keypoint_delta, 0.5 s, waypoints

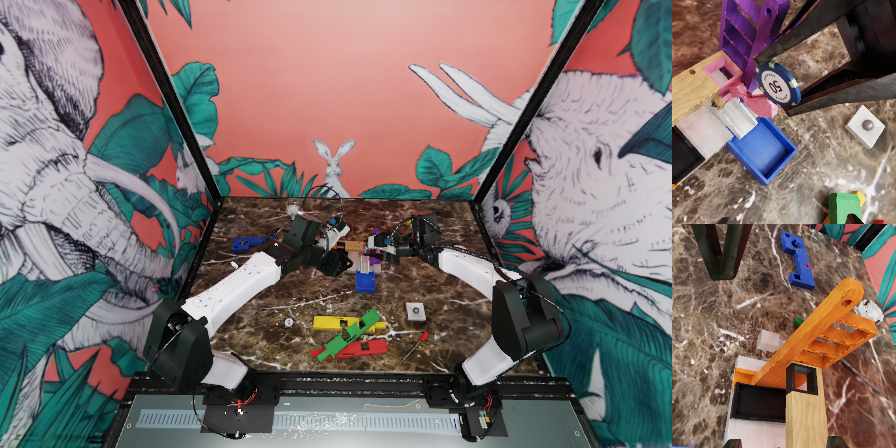R 110 695 482, -87 43 25, 4 -44 89, 39. L 28 668 425, 70 64 32, 62 -32 -72, 53. Camera 874, 1 77 64, 100 -1 0

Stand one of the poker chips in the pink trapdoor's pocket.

R506507497501496514501510490 L522491502483526503472509512
